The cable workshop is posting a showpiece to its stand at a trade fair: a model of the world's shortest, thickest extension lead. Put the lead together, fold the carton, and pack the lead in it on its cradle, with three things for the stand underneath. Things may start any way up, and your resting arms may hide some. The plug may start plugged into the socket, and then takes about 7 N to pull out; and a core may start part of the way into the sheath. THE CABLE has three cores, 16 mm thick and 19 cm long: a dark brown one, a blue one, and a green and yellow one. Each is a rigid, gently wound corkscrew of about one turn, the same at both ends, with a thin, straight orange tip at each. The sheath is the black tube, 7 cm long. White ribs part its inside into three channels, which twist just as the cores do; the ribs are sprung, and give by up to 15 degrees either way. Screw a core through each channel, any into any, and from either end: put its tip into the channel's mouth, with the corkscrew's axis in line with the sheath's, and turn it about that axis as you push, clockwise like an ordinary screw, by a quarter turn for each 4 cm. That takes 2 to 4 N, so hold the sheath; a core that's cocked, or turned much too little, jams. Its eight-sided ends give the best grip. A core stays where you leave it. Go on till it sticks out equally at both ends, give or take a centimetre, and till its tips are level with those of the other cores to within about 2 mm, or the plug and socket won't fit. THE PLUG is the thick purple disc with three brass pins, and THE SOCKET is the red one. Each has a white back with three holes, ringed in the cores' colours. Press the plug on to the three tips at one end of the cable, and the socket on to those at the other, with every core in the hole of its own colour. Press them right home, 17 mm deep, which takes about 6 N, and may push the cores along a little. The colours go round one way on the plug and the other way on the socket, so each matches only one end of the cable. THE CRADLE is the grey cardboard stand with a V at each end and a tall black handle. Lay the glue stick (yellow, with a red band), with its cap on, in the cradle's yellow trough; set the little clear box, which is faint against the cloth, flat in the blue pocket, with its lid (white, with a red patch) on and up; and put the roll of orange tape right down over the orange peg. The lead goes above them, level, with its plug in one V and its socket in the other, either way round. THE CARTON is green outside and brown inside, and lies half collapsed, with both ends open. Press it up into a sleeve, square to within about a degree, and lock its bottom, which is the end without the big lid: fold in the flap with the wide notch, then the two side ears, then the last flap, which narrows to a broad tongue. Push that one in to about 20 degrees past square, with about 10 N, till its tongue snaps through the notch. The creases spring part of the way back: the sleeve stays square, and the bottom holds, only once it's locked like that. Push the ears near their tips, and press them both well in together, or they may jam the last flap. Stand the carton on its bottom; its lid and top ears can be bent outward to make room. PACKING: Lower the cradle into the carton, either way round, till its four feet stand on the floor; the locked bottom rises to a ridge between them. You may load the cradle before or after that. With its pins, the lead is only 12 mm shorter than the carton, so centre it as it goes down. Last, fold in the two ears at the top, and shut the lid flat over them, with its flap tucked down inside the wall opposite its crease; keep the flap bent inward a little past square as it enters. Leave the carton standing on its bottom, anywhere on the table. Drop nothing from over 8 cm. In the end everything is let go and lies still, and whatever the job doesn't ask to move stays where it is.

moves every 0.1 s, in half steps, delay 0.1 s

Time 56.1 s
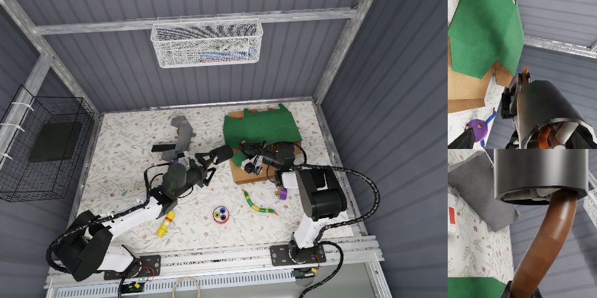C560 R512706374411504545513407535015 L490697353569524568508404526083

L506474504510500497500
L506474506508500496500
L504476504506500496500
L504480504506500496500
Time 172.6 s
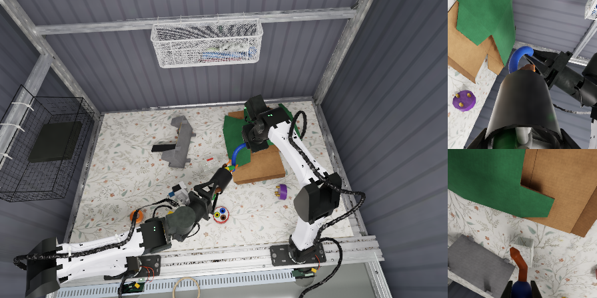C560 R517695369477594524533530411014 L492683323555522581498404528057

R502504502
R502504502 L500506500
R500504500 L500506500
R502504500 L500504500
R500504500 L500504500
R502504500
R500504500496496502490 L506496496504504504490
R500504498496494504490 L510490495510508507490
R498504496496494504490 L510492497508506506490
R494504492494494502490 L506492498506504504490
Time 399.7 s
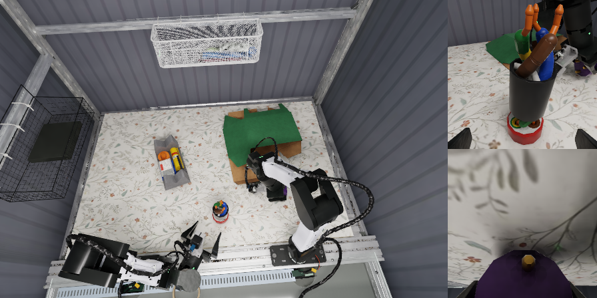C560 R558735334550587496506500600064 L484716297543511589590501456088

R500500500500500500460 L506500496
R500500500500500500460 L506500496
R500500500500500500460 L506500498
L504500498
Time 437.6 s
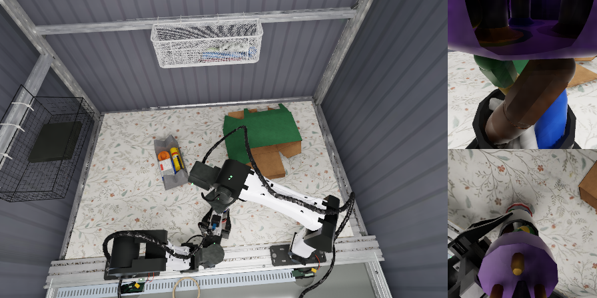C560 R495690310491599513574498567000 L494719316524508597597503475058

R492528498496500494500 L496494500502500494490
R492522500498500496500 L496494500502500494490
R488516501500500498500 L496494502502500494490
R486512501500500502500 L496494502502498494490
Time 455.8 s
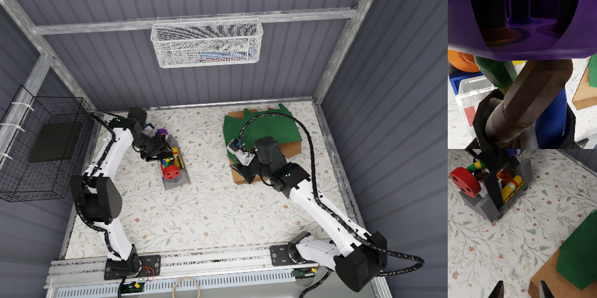C560 R505689344435562544556499583030 L439712367544589510584455529058

L505516488494502502490
L505516488494502502490
L505516488494502502490
L505516488494502502490
L505516488494502502490
L505516488494502502490
L503514488494502502490
L500512492
L498508496
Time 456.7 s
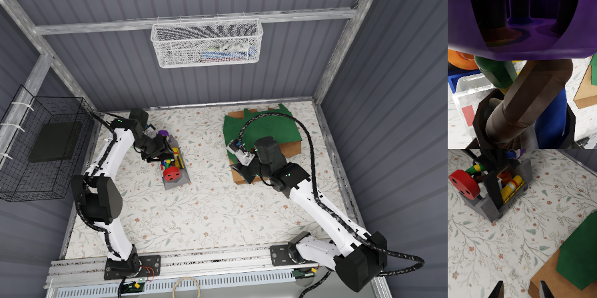C560 R505689344435562544556499583030 L440713366544590508585456530058

L496508498
L498508498
L498506498
L496506498
L496506498
L498506498
L498506498
L498506498
L496506498
L500510500498498502490
L502512500
L502514500
L500514504
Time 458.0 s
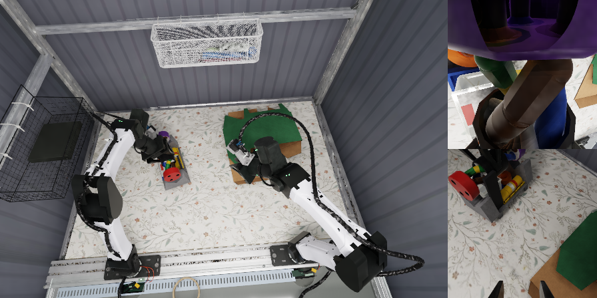C560 R505689344435562544556499583030 L440714365544590507585456530058

L498514506
L498516508
L498518508
L498516508
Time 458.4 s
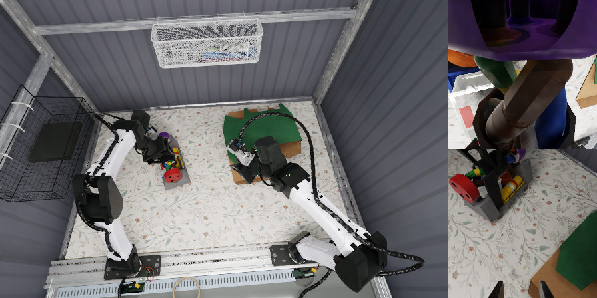C560 R505689344435562544556499583030 L440715365544590507585457530058

L498516508
L498518508
L498518508
L498518508
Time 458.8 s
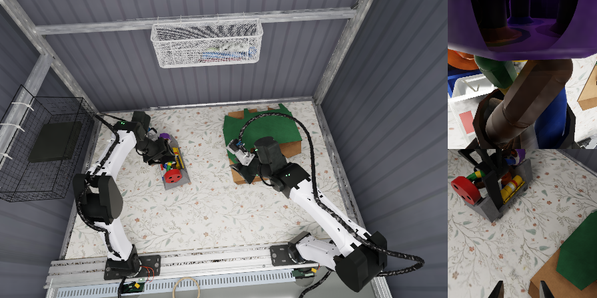C560 R505689344435562544556499583030 L440717365544590507585457530058

L496516508
L496518506500498504490
L496514504
L496512504
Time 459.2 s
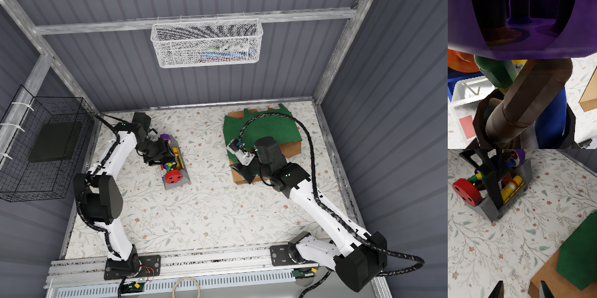C560 R505689344435561545556499583030 L440718365544590507585456530058

L496512506
L496512506
L496512506
L496512506
L494512506
L494512506
L496512504
L496512504
L494512504
L496510504
L496510504
L496510504
L496510504
R500500500500500500495 L496510504500498504515
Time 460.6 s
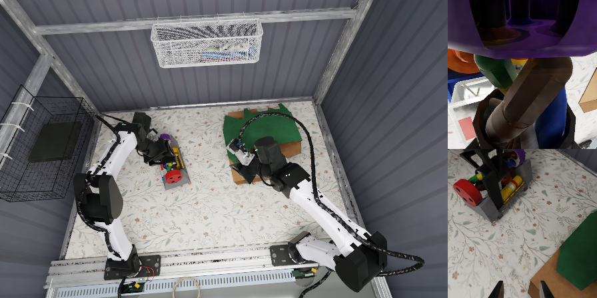C560 R505689344435561545556499583030 L440718365544590507585456531058

R500500500500500500495 L496510504500498504515
L496510502500498502514
L494510498
L492512494
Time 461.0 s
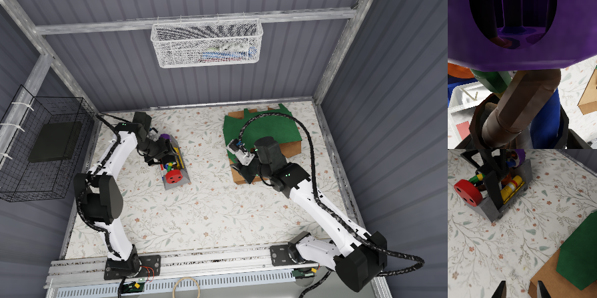C560 R505689344435561545556499583026 L441718366544590510585456530071

L492512492494498504500
L492512492494498504500
L493512490494498504500
L490484491496500502500
L486458491498500500500
L485430489
L487412487498502498500
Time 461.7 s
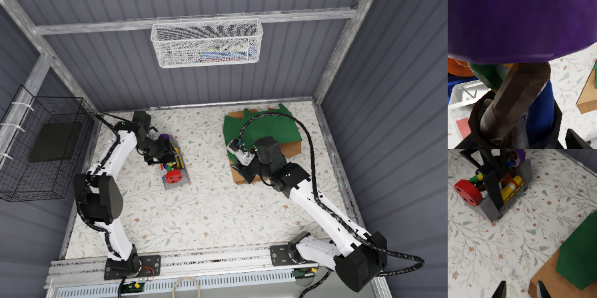C560 R505689344435561545556499583026 L440714366543590509585456530072

R482508505500508500500 L481404483502496494500
R464514508500516500500 L479404479504492492500
R439508513502526504500 L471444474507484490500
R429506522502534506500 L467476480511476489500
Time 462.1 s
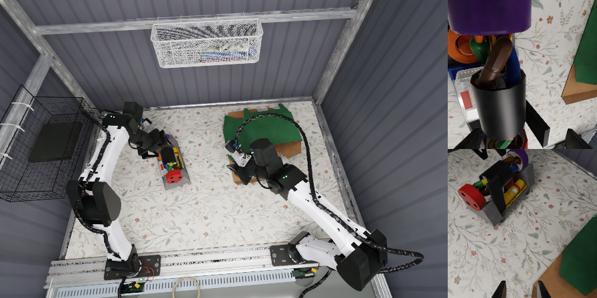C560 R499688343435560546557498582026 L438700366546587516582451529072

R450502527502534504500 L475500489509480490500
R450500531504538506500 L476508499513476491500
R444500533504544506500 L475504513519474489500
R454504528502538506500 L478504509517476491500
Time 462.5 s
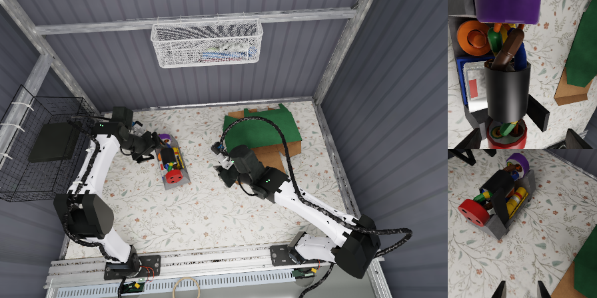C560 R488689343441559555567498574026 L435700363548584525576446535072

R447512525502538506500 L473494515521474489500
R447512527502544506500 L473492519527472489500
R448506529504540506500 L475498513523474489500
R441514521502542502500 L471494515525472489500
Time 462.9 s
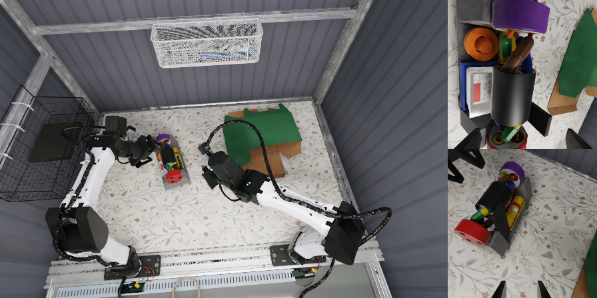C560 R475691344447558561575500566026 L432700362548579539569439539072

R445522523502546500500 L471488521527470487500
R457522522500542498500 L473492521525474489500
R457530516500542496500 L465492520526470491500
R459532518500546496500 L459492524530466492500
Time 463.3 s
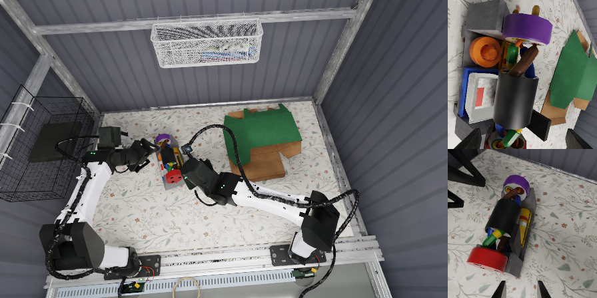C560 R463692345455557569584501554026 L429699362546572553561432540072

R473526517500538496500 L463494520524472493500
R477540523500534494500 L461490524526468493500
R486552533500532492500 L456486528532464494500
R482552545500524494500 L451490519535458490500
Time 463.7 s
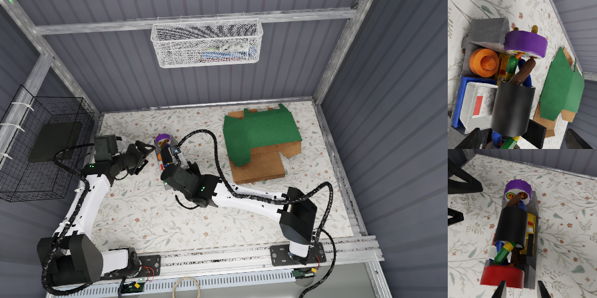C560 R454694347463555575591503542026 L426700362542563565552424540072

R489556550500516494500 L447484519537456490500
R504544538500510494500 L455476526532464494500
R504528534500508498500 L454472530534464492500
R504522532502508498500 L450474527536462492500
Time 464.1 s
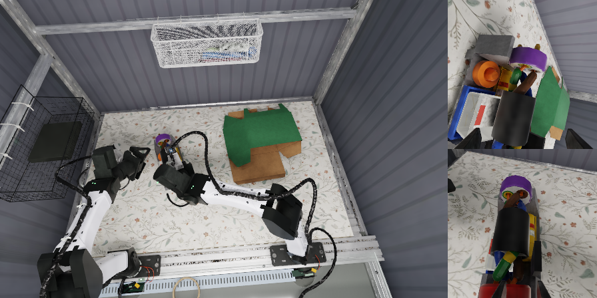C560 R450700350466556576592503539026 L422700362534552578541417538072

R505522526500506498500 L447480519539456488500
R505526520500506496500 L445474517539456488500
R509524517500504494500 L453466520534464492500
R509522517500504494500 L457462522534466494500
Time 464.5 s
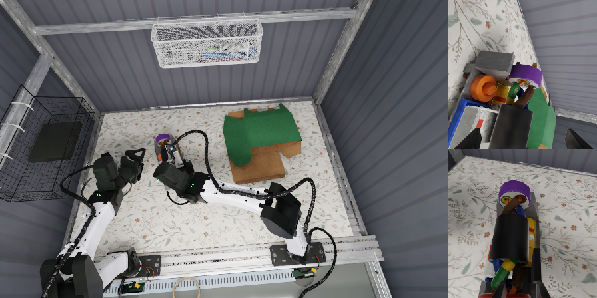C560 R450700351466555576592504538026 L417701361524541588529411534072

R509524515498504494500 L459464518534466494500
R511524515498506494500 L463472512530470494500
R511524515498506494500 L467472510526474495500
R511524515498504492500 L473468513524480497500
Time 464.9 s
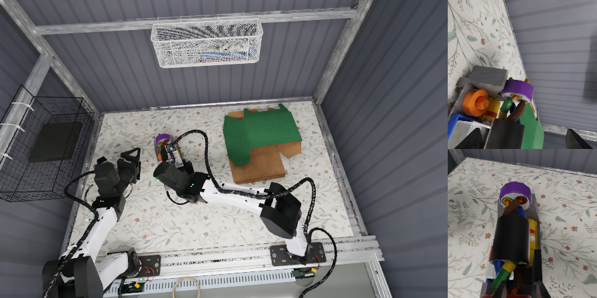C560 R450700351466555576592504538026 L414700362515532594522407528072

R511524515498504492500 L479470511520486501500
R517528513499506490500 L483480509514490501500
R522530509499506490500 L485488509508492502500
R524530509499506488500 L487494509506494502500
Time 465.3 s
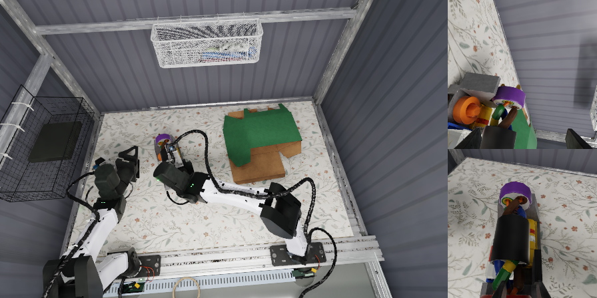C560 R450700351466555576592504538026 L413698363513527595520405525072

R524530509499506488500 L488494507506494502500
R524532509499506488500 L488494507506494502500
R524530509499506488500 L486494507504494502500
R524530509499506488500 L486496507504494502500
R524530509499506488500 L486494507506492502500
R524530509499506488500 L488494507506494502500
R524532509499508488500 L488494507506494502500
R524530509499506490500 L486494507506494502500
R520528507499506490500 L488494507506494504500
R518528507499504490500 L488494507506494504500
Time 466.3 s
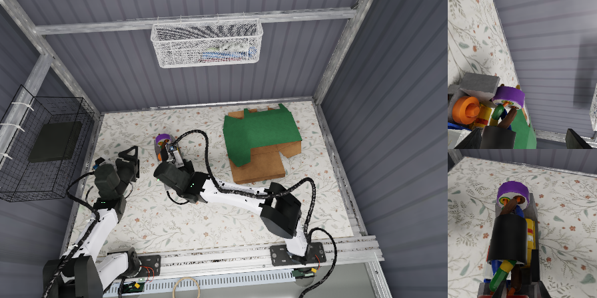C560 R451701352467555577593503538026 L413698363513527595520405525072

R516522505498504492500 L488494507506494504500
R514522505498504492500 L485494509506492502500
R514522505498504492500 L485494509506492504500
R514522505498504492500 L490496507504494502500
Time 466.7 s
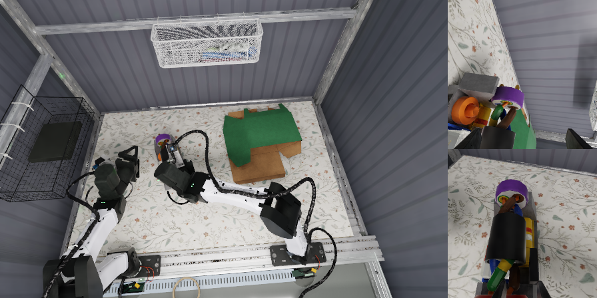C560 R451701352467555577593503538026 L413697363512527596520405524072

R514522505498504492500 L490498507504494502500
R514522505498504492500 L490500505502496502500
R514520505498504492500 L490498505504496502500
R510518505498504494500 L490500505
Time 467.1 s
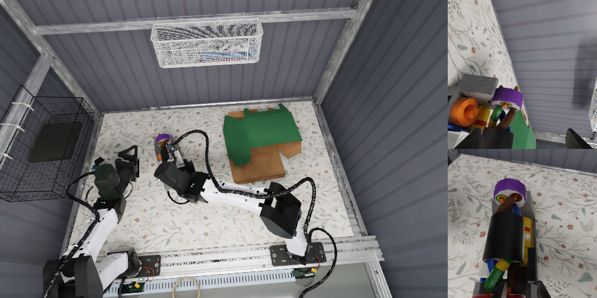C560 R452702352469556577593501537026 L413697363512527596520405524072

R506514502 L492500506
R504510500 L492500506
R502506500 L492500506
R502504500 L492502506
